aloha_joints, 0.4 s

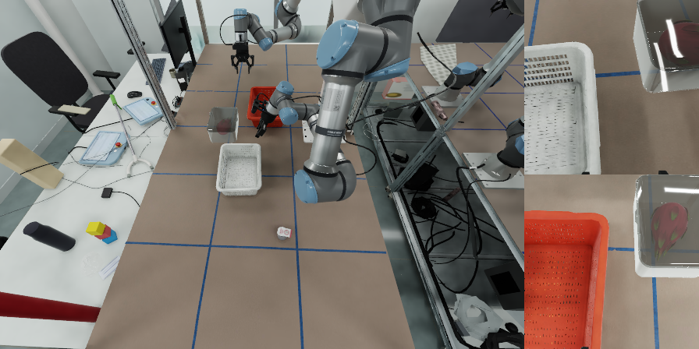R joints 54 -63 106 -81 136 -31, 513 -218 260, 1 34 -94, 100 -1 0, 70. L joints -22 -107 -121 -95 -80 -70, 406 213 159, 44 -2 -90, -8 -100 -1, 60. Camera 337 1120 1022, 3 -58 -81, -100 -3 -2
[-0.391, -1.867, -2.114, -1.656, -1.402, -1.226, 0.69, 0.935, -1.097, 1.847, -1.416, 2.370, -0.539, 0.79]

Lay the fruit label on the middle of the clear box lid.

[-0.408, -1.774, -2.157, -1.699, -1.446, -1.203, 0.68, 0.937, -1.089, 1.815, -1.379, 2.372, -0.524, 0.79]
